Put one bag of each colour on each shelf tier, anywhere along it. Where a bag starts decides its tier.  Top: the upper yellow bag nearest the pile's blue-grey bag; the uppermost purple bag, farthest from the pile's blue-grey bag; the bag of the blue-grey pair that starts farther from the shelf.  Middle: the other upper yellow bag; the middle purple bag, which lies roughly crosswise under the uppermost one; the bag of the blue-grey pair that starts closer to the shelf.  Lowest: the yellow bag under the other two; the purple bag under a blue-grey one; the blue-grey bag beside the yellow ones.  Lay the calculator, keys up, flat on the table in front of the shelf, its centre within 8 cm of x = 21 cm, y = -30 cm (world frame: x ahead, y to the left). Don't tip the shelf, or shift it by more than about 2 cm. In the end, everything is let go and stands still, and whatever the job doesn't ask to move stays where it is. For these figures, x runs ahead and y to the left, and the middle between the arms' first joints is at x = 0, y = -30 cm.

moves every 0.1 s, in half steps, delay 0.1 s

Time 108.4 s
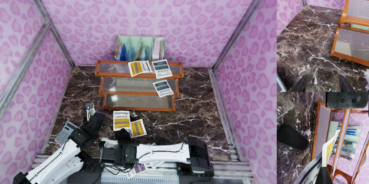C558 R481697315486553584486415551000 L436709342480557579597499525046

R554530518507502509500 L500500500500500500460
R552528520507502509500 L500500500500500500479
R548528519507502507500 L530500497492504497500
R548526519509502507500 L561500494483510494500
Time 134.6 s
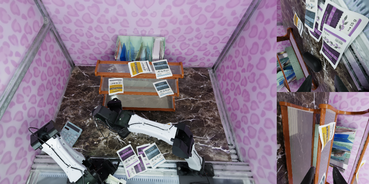C558 R468688352489551585490414550032 L472720279551567553453574451036

R496504502
R496504502
R496504500
R496504500
R496504500
R496504502
R496504502
R496504500
R496504500
R522514486500500500505
R547524475498502500505
R572528463
R553490471501504510500
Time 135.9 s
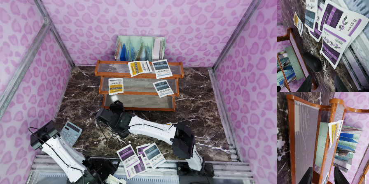C558 R474698350493554584484417553036 L472720279551567553453574451036

R550470469504504517500
R552476465504506519500
R571498457503506512500
R554494468503504510500
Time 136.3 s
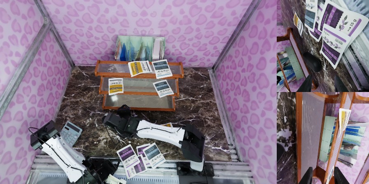C558 R482699345493555583487417554036 L472720279551567553453574451036

R553492471505506511500
R558492470505506511500
R575502460503508508500
R558492470505506509500
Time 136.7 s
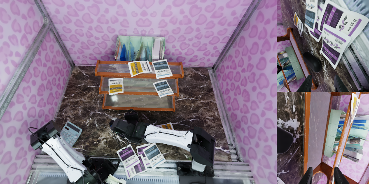C558 R492703339494556583488418555036 L472720279551567553453574451036

R557492472505508511500
R563500471505508509500
R578508462503508506500
R559500472505506507500
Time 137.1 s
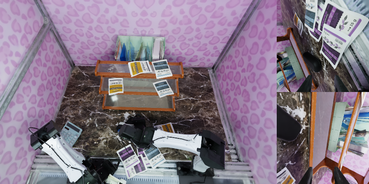C558 R502706334495557582490418556036 L472720279551567553453574451036

R559500472505508509500
R565504471503508506500
R580514462504508504500
R563504473504508504500
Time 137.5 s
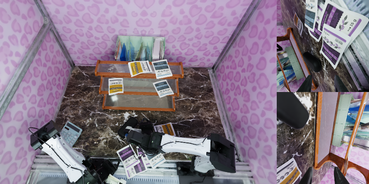C558 R509709330495557582492418557036 L472720279551567553453574451036

R565506473504508502500
R570512469504508502500
R587520461502508500500
R569512471504506500500
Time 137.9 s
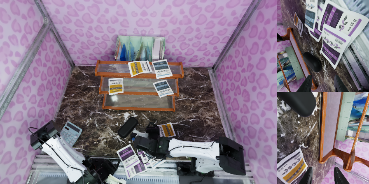C558 R518712325496558582494418557036 L472720279551567553453574451036

R569510473504508500500
R573516472504508500500
R582520467502508498500
R571514475502508498500
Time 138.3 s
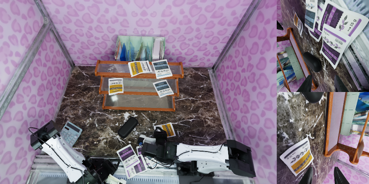C558 R528716320497558581496419558036 L472720279551567553453574451036

R563510479504508498500
R558510482504508498500
R558510482504506496500
R554506488504506496500
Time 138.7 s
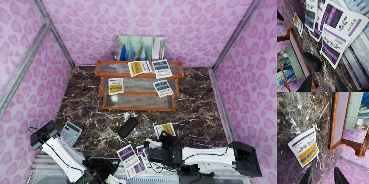C558 R536719315498560580497420560036 L472720279551567553453574451036

R545504491506506497500
R541502492506506497500
R537502494506504497500
R537500496506504497500
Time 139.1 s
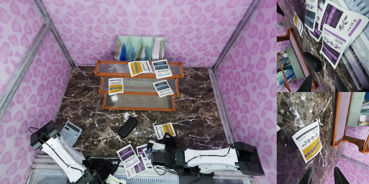C558 R539721313499560580499420560036 L472720279551567553453574451036

R537500496506504497500
R537500496506502497500
R530498497506502497500
R526496501506502497500
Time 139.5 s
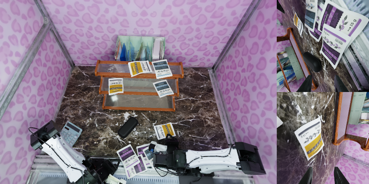C558 R542722312499560580500420560036 L472720279551567553453574451036

R520494502506502497500
R520494504507502495500
R518494504507500495500
R518494504507500495500
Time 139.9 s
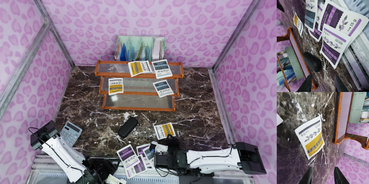C558 R542722312500560580500420560036 L472720279551567553453574451036

R516494504506500497500
R510496503
R506498501
hold
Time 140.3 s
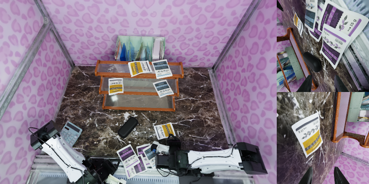C558 R544721312501558582499418558036 L472720279551567553453574451036

hold
hold
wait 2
R501528508
R504558517
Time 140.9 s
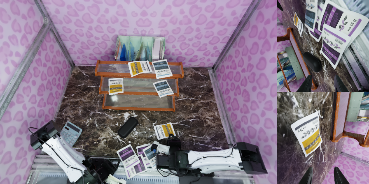C558 R545722312501557582499418557037 L472720279551567553453574451036

R504574523
R493572525
R477562524499496508500
R472552519499496510500
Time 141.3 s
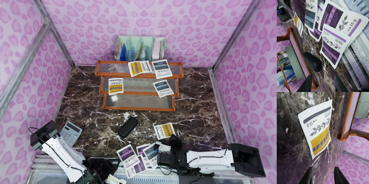C558 R550733315506557582495418557037 L472720279551567553453574451036

R468538515499494512500
R469530511497496514500
R472518517497496512500
R476514522495496510500
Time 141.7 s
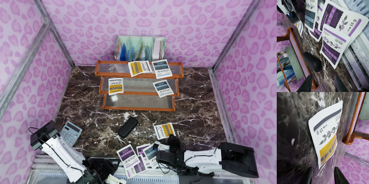C558 R549739318504556583496417556037 L472720279551567553453574451036

R480510520495496508500
R480510516493494505500
R482510514494492503500
R484510516494494503500
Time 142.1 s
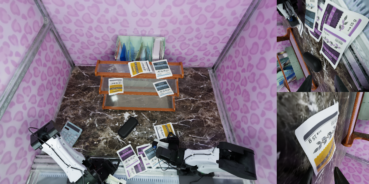C558 R548739321504555583499417555037 L472720279551567553453574451036

R486510517494494503500
R485510510492492501500
R485510504492492501500
R486510499492492501500
